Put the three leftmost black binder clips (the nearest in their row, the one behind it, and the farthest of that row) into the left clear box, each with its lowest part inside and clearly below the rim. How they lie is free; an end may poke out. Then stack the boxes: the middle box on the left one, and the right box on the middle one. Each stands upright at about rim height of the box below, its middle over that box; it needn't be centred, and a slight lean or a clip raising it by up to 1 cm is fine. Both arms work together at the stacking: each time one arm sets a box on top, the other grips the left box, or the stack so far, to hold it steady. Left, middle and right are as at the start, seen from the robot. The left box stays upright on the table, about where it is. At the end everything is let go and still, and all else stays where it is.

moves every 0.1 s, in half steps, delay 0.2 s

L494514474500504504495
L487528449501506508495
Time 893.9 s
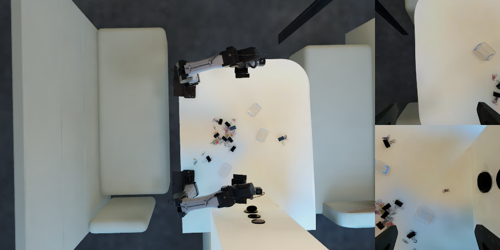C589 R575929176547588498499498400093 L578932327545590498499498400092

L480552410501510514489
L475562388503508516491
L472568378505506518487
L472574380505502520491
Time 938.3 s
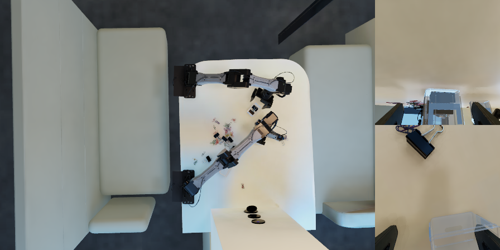C589 R616995239533591474461488409092 L606998283471583453586501449080

R497506510
R498522504
R498516506
R500508506
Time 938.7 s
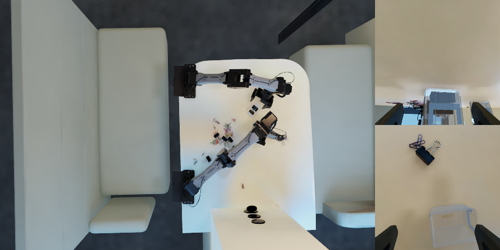C589 R615985240538589477462492408092 L606998283471583453586501449080

R500504506
R500502506
R500500506
R500496506
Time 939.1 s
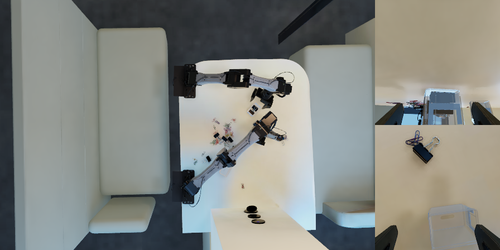C589 R615987240537590476461491408092 L606998283471583453586501449080

R500494506
R500492506
R502492504
R502492504
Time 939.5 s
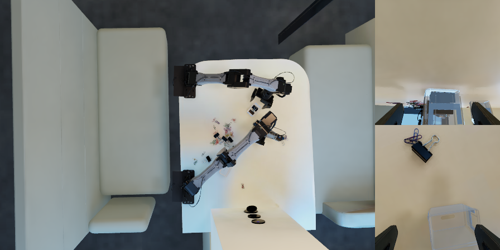C589 R615988240537590475461491409092 L606998283471583453586501449080

R502494504
R502494504
R496460502502498494500
R488430499503496492500
R475388490503494490500
R461348477501494490500
R473402488499492490500
R492484503495492492500
R484554499486490495500
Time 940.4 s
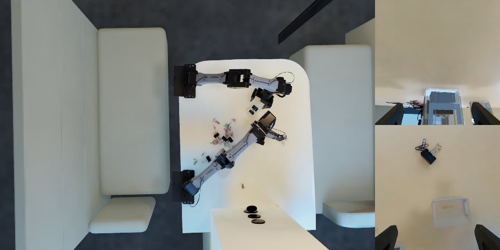C589 R612973242543589482462499407092 L606998283471583453586501449080

R452582473476488502500
R420562443476486498500
R411530426483486491500
R437520428484490493500
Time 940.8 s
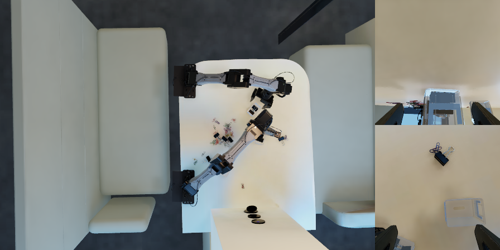C589 R613977247549586486465505406092 L606998283471583453586501449080

R468528436482494499500
R490550443480496503500
R494566443480498507500
R488558445479498509500
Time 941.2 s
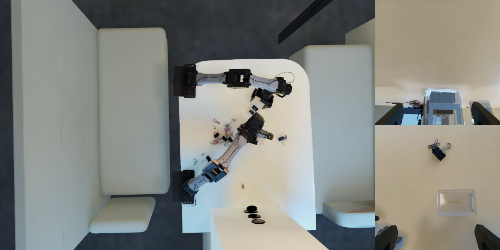C589 R606978244557582490471509405092 L606998283471583453586501449080

R486550443479500509500
R482550445479500511500
R480550447479500511500
R480548447479500511500
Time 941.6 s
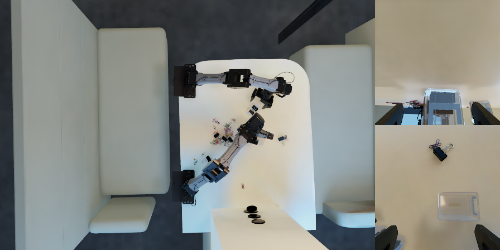C589 R607980244558581491473509404092 L606998283471583453586501449080

R480548447479500511500
R481542453483500509500
R484532463487500507500
R485518477492500503500
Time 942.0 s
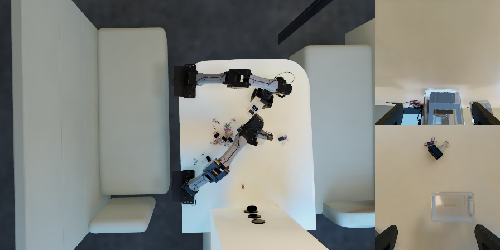C589 R606983241556582488473504404092 L606998283471583453586501449080

R491504487
R494496494
R496492500
R498492502
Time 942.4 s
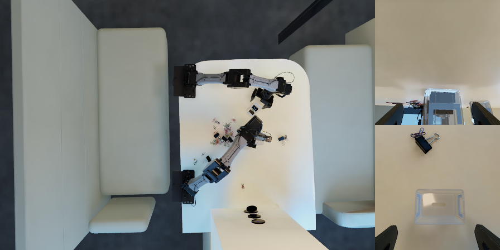C589 R605987237554583483472499404092 L606998283471583453586501449080

hold
hold
R498504502
R498504502
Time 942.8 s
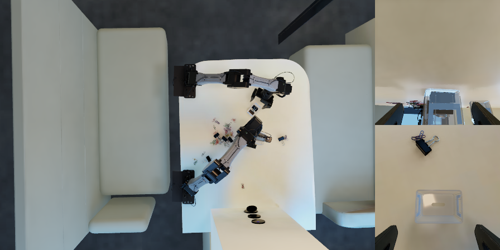C589 R605985237555582484472499404092 L606998283471583453586501449080

hold
R506516494
R513528489500502502500
R517540485
R523548482498502506500
R523560484495502508500
R521572485493500510500
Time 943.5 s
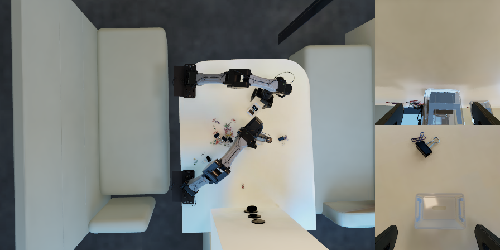C589 R606987237556581485472501404092 L606998283471583453586501449080

R515580491493498510500
R511582491493498512500
R503568492491498511500
R500556494493498512500
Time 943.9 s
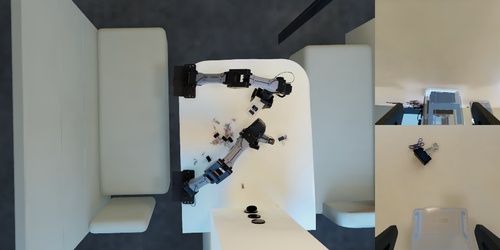C589 R611990235558580485470504405092 L606998283471583453586501449080

R498548496493498512500
R498546496495498510500
R498544496495498510500
R498546496495498510500
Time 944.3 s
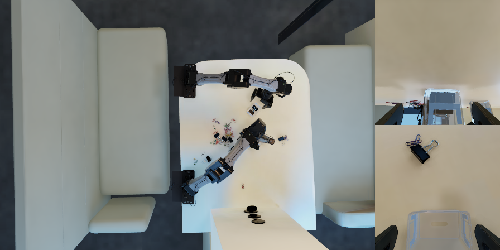C589 R611992235557581484470502404092 L606998283471583453586501449080

R496540496495498510500
R498524498498500506500
R500506502
R502496502
